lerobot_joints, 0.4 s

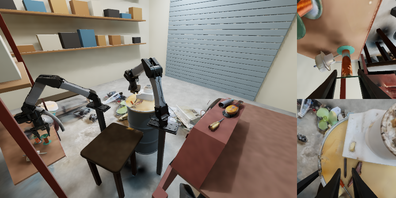R joints 63 109 78 -38 23 45, 248 52 83, 48 11 -87, 24 -97 1, 28. L joints 142 143 93 -48 -29 75, -370 483 -84, -21 -46 -86, 90 -43 1, 51. Camera -638 -481 592, 79 36 -49, 42 -91 0
{"right_j1.pos": 63.0, "right_j2.pos": 109.0, "right_j3.pos": 78.2, "right_j4.pos": -38.5, "right_j5.pos": 22.8, "right_j6.pos": 44.6, "right_grip.pos": 30, "left_j1.pos": 141.7, "left_j2.pos": 142.6, "left_j3.pos": 93.0, "left_j4.pos": -47.7, "left_j5.pos": -28.6, "left_j6.pos": 75.0, "left_grip.pos": 56}

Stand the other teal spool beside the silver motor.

{"right_j1.pos": 63.0, "right_j2.pos": 109.3, "right_j3.pos": 78.0, "right_j4.pos": -38.0, "right_j5.pos": 22.6, "right_j6.pos": 44.6, "right_grip.pos": 33, "left_j1.pos": 141.7, "left_j2.pos": 143.0, "left_j3.pos": 92.6, "left_j4.pos": -47.3, "left_j5.pos": -28.4, "left_j6.pos": 74.9, "left_grip.pos": 11}
